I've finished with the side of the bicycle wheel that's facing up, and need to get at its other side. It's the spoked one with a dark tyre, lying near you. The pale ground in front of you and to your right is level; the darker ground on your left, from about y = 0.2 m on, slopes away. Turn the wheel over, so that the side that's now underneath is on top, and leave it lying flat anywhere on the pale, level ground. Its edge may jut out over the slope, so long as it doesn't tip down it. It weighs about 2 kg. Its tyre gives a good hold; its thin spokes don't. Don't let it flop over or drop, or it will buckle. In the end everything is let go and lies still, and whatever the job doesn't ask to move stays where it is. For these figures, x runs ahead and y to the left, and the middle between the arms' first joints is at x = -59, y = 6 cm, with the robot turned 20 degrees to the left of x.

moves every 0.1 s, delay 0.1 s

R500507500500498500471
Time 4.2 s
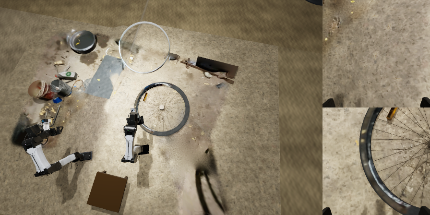C575 R440778298494587549599499514095 L265778278492588546599502513095

R500513500501497500471
R500524499501494500485
R498526499503492501500
R496530500506490501500
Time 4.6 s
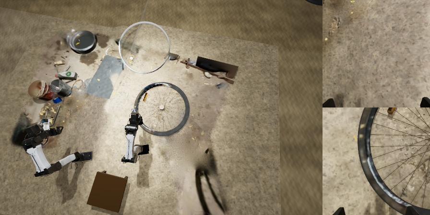C575 R440785297494589546599499515066 L265778278492588546599502513095

R495533502508488502500
R494537503509486502500
R494539506510485502500
R492541508511485502500
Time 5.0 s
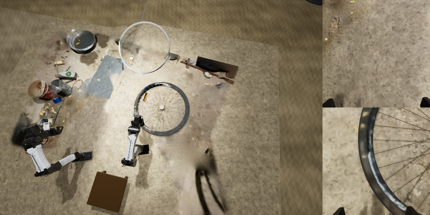C575 R441800295489588545597500523066 L265778278492588546599502513095

R492541508511485503500
R491540509512485503500
R491539510513486503500
R490536511514487503500
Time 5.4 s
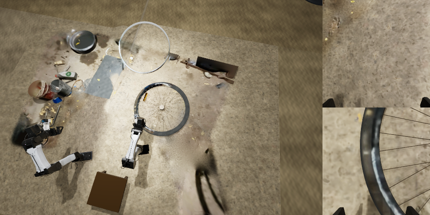C575 R440818293482587546594502534066 L265778278492588546599502513095

R490534512514488503500
R490527515514489503500
R490523516513491503500
R490517519510493503500
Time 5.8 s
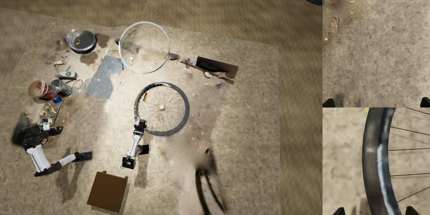C575 R438833293476583550591501542066 L265778278492588546599502513095

R489513520508495502500
R491504517507496502500
R492499511505497502500
R494497506504498502500
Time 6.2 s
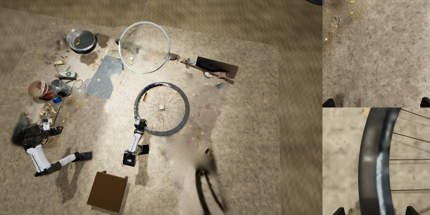C575 R437838297474581553589498545066 L265778278492588546599502513095

R494498502502498503500
R494499501501498503500
R493500499500498503500
R494500499500498503500
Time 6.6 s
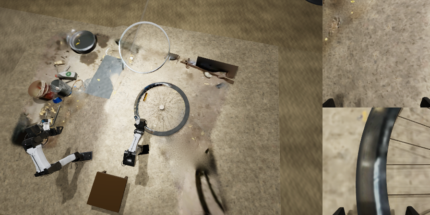C575 R437837298474579555589497546066 L265778278492588546599502513095

R495501499
R497501499
hold
hold
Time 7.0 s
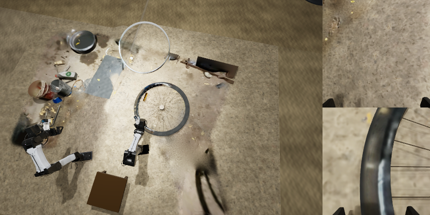C575 R436837298471578555588499547066 L265778278492588546599502513095

hold
hold
R498507503
R495513506
R493518509
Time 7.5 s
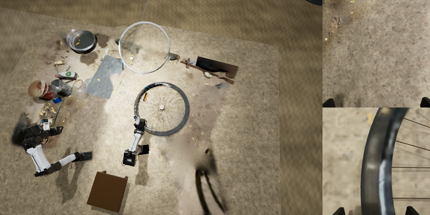C575 R435838298471578555588500548066 L265778278492588546599502513095

R494518511
R496517516502502498500
R498516518503502497500
R500514519503503497500
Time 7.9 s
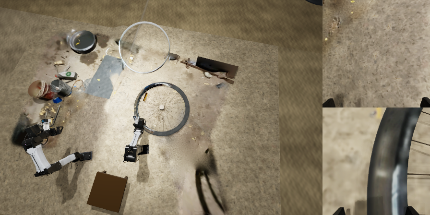C575 R431846300468579552587502550066 L265778278492588546599502513095

R502509515503503497500
R503506514503504497500
R503505512503503498500
R503507511502503498500
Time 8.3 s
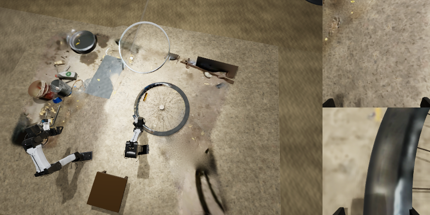C575 R429849303468579553587501550066 L265778278492588546599502513095

R503508509501503498500
R503506508501503497500
R503505508501503497500
R504505508501503497500
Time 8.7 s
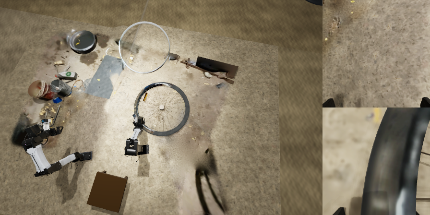C575 R429852305468579553587501550066 L265778278492588546599502513095

R504505507501503498500
R505504505500503498500
R505504502499503498500
R505504500499502498460
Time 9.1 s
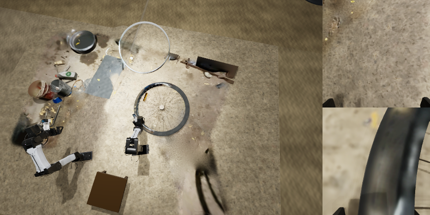C575 R428852307468577555587500549066 L265778278492588546599502513095

R505504500498502497460
R505504499498502498460
R499505496497500499467
R499505496497500499470
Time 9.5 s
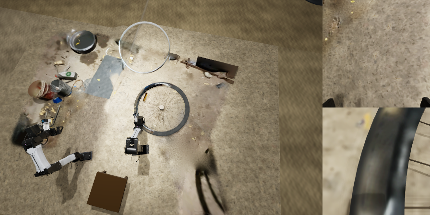C575 R430852308471577557588498547030 L265778278492588546599502513095

R500505496497500499471
R500505496497500499472
R500505496497500499472
R500505496497500499490
R500505496497500499490
R500504496497500499490
R500505496497500499490
R500505496497500499490
R500505496497500499490
R500505496497500499490
R500505496497500499490
R500501498497500499490 L500500500500500500471
R500498500497500499490 L500500500500500500471
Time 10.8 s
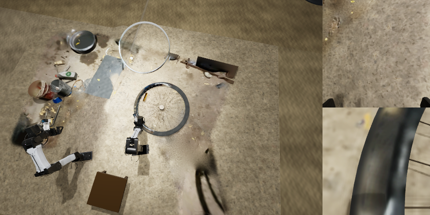C575 R430852308471577557588499547029 L265778278492588546599502513095

R501494500497500500490 L500500500500500500485
R501491499496500501490
R501485499496499502490
R501479500497499503490
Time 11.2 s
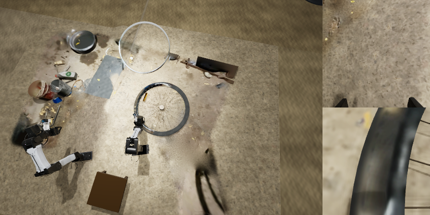C575 R430852308471579555588499548029 L265778278492588546599502513067

R501470501497499505490
R499462503499499507490
R497452507500500509490
R494443513502501511490
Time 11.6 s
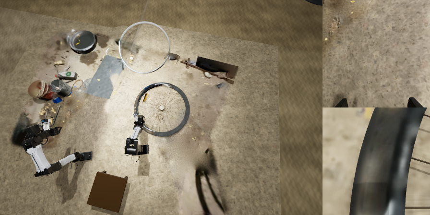C575 R431851306472583548588502548029 L265778278492588546599502513067

R488433522504503513490
R483426529506504515490
R477421534507506516490
R472417538508508517490
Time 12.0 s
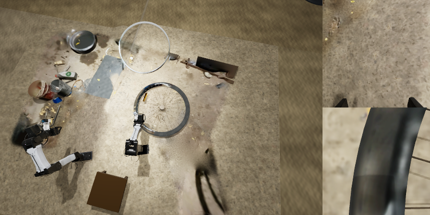C575 R431843306470586540588509546029 L265778278492588546599502513067

R465413540508509517490 L500500502501501500500
R459412541508510517490 L501500503502503501500
R454411543508511517490 L502499506503505502500
R451410544508511517490 L503498509505507502500
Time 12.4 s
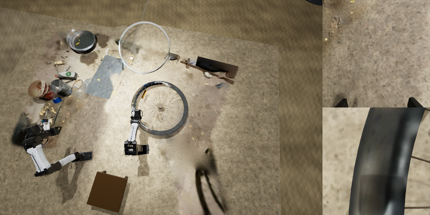C575 R424829314466585540590518539029 L265778278492588546599502513067

R448409544509512517490 L504496512507509503500
R445409543510512517490 L506495514509511503500
R442410541510511516490 L507493516510513503500
R440410540511511516490 L508491518511515504500
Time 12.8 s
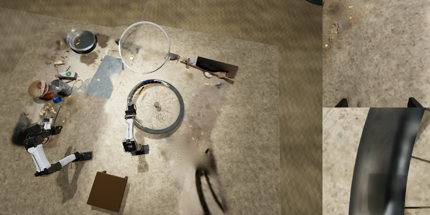C575 R411817325464584541592526528029 L265779281493587550600504507067

R438411538512511516490 L509490520512516504500
R437412535513510515490 L510491521513517505500
R435413530514509515490 L511490522514518505500
R433411528516509515490 L512488523515518505500
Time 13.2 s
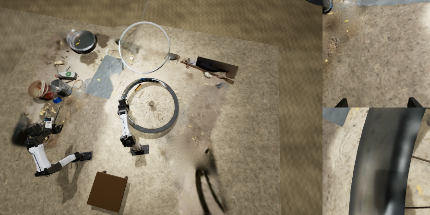C575 R396808335464584542593531518029 L266779286497582557600507494067

R430411521517507516490 L513486525516519505500
R428409516519506516490 L514486525517520505500
R427407507520504517490 L515485526518521506500
R426404502520503517490 L516484526519521506500
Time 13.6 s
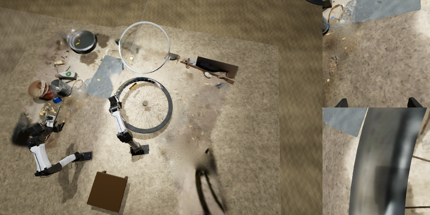C575 R381805340466584542594533511029 L268779291503576564598512482067

R427402494521501519490 L517482526520521506500
R427400489522500520490 L518481525520521506500
R430400480522497521490 L519480525521522506500
R431397477522497522490 L520479525521522506500
